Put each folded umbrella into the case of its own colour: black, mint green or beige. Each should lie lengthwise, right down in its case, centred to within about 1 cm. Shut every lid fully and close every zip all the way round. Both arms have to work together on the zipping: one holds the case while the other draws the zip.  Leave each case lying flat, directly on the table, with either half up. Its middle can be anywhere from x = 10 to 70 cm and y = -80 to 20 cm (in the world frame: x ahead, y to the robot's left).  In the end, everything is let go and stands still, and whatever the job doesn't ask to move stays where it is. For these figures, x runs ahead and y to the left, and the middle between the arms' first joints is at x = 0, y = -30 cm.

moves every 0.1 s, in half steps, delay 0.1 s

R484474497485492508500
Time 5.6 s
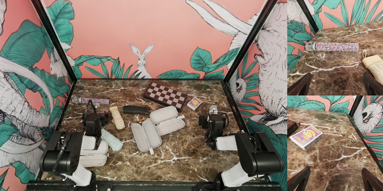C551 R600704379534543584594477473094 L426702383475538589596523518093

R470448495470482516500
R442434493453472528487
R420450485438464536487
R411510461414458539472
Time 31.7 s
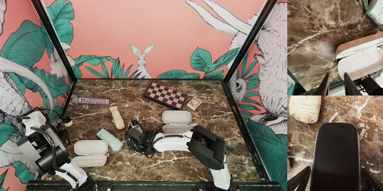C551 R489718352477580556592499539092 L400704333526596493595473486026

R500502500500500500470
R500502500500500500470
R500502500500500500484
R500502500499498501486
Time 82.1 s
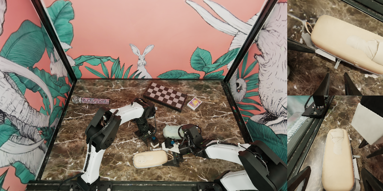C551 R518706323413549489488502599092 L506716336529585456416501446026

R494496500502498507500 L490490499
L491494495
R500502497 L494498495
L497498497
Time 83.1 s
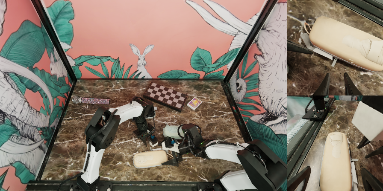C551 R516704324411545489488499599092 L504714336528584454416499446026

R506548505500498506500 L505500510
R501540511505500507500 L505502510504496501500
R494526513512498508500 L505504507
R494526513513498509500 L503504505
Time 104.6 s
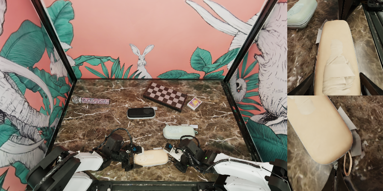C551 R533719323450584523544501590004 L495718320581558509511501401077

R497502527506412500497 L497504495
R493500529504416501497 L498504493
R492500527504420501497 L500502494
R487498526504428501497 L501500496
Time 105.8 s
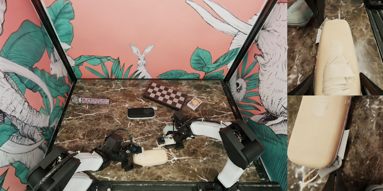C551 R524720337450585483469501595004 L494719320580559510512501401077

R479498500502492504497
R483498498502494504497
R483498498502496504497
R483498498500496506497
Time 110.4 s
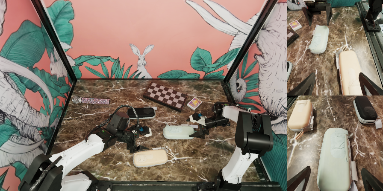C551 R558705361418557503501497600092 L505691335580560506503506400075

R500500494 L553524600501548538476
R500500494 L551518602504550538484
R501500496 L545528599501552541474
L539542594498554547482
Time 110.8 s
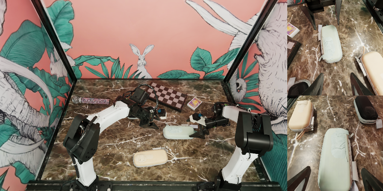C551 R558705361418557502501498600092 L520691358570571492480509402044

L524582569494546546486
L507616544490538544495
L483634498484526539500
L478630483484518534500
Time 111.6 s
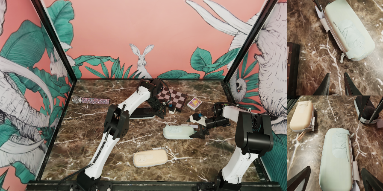C551 R558705360418557502501499600092 L529709377551583479454505411026

L485532484492502512500
L486530482492502512500
L486530482492502512500
L489526485492500509500
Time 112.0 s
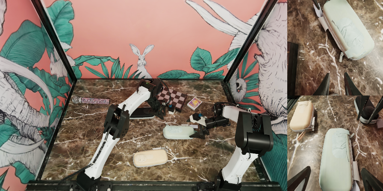C551 R558705360418557502501499600092 L528710376549584478453504412026

L494518489495500506500
L496510496
hold
hold
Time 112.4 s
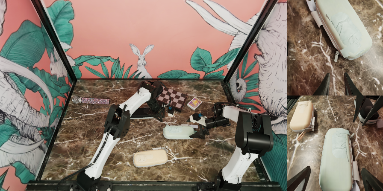C551 R558705360418557502501499600092 L526713375546585475453500412026

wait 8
R500518500 L504498501
R503536500 L507500501
R501550499 L508502500
R503554497 L511504499
R501552501 L511502499
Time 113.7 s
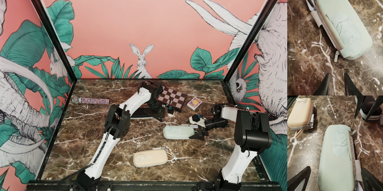C551 R559710360418557501502501600092 L526713374546585475453500412026

R502550504 L510502501
R500534503 L509500502
R501520501 L507500504
R500508503 L516512501
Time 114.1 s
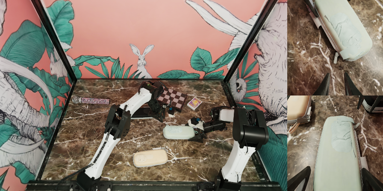C551 R559716360418557501502501600092 L527713374546585475452500412026

R500504500 L522526496
R500504497 L525534493
R500504497 L523540489
R500504497 L521534495
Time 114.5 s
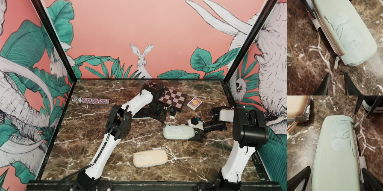C551 R559716361418557502502499600092 L530716373546585475452500412026

L520532499
R499502499499498499478 L514522502
R499500499499498499478 L509514502
R499500499499500499488 L504508501
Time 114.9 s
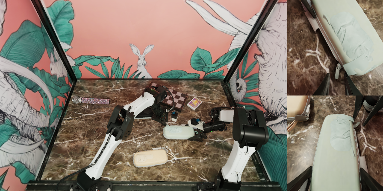C551 R559717361418557502501499600082 L532720372546585475452500412026

R499500499499500499492 L501506499
R499500499499500499492 L501506499
R500500497499500499492
hold
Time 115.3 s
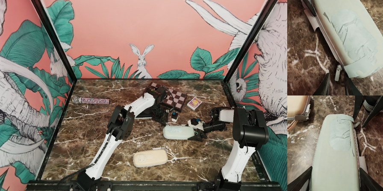C551 R559717361418557502501499600080 L532721372546585475453500412026

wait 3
R500500500 L499498501500500500492
R499502501 L500498500499500499492
L500498500499500499495
hold
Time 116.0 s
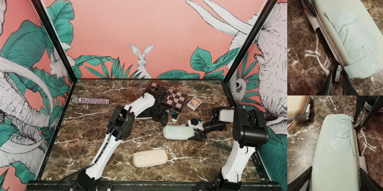C551 R559717361418557502501499600080 L532721372546585476453500412019

L500498500500500500481
L500498500500500500482
L500498500499500499494
L500498503
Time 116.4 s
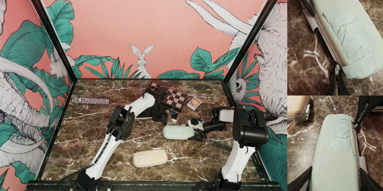C551 R559717361418557502502499600080 L532721371546585475453499412004

L500498503
L500498503
L489498498501484499497
L477498493501468499497
L464498486501450499497
L459498483500438500497
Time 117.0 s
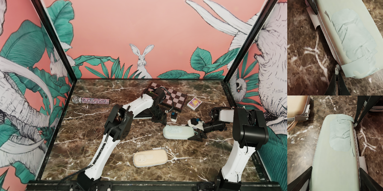C551 R559717361418557502502499600080 L530722371549585480461500408004

L467498476499432501497
L476496476500428500497
L483496474500424500497
L487496472500422500497
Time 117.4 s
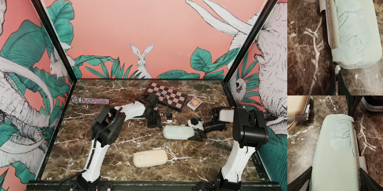C551 R559717361418557502502500600080 L524722368553585493488500401004

L493496472500420500497
L494496471500418500497
L498494466500418500497
L498496460500418500497
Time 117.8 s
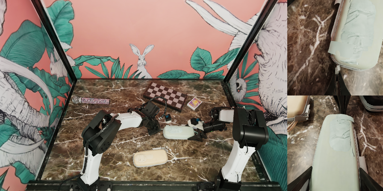C551 R559717361418557502502500600080 L522722362550585515529500404004

L500496455499418499497
L501498450499420499497
L507498450500420497497
L508498449500422497497
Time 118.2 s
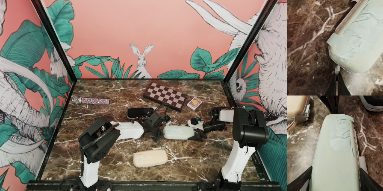C551 R559717361418558502502500600080 L522721357539586533564501423004

L515498447501422496497
L521498444500424494497
L531498450500426494497
L539498462500426494497
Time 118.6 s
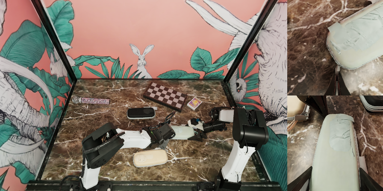C551 R559717361418558502501499600080 L524721349523586546588502453004

L543498476502430494497
L539498489502434494497
L534498498502442494497
L530500500504450496497
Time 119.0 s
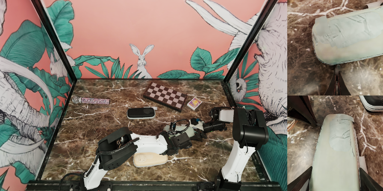C551 R559717361418558502502499600080 L534721344509586550598502479004

L533498500504464496497
L536498502504474498497
L541500502504482498497
L546500503504488498497
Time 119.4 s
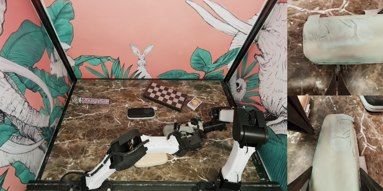C551 R559717361418558502502499600080 L541721343501586550600501495004

L546498503505490497497
L547498504505490497497
L533500505505492497497
L519500506507496498497
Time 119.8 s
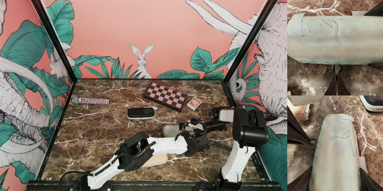C551 R559717361418558502502499600080 L548721343499587550600502500004

L507500507507498498497
L506500505507498498497
L506500505507498498516
L505500507507498498516
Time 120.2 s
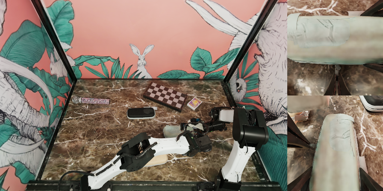C551 R559717361418558502502499600080 L549721343499586550600501500005

L505500507507498498512
L499494504
L496490504
L495492503
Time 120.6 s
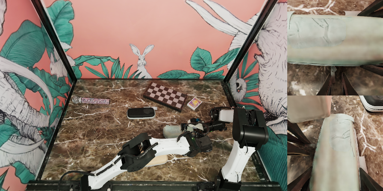C551 R559717361418558502501499600080 L550722343500586551600499501018

L495494503
L494494500
L494496500
L496496499
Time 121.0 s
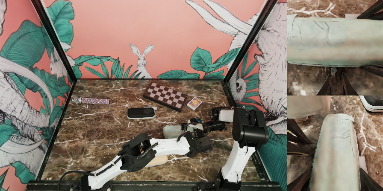C551 R559717361418558502501499600080 L550722344500585553600500501018

L496496499
L496498499
L496496499
L499496499
L499496499
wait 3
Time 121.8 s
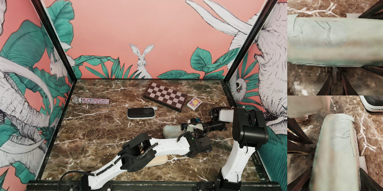C551 R559717361418558502501499600080 L550722344499585553600501501018

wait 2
R501500499500500500514 L501480487
R501500499500500500514 L500462476
R500498500500500503510 L501444466
R497490497499502507500 L502430464
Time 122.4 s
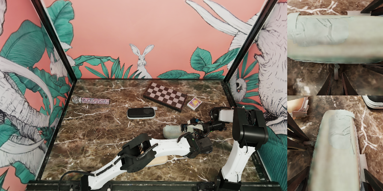C551 R559718361420560502501498600092 L549721342498585552600502501018

R494488498499502507500 L506442478
R494488498499502507500 L504458493500496494500
R494488498499500507500 L491464508504514493500
R496488499499500507500 L478462513508534491500
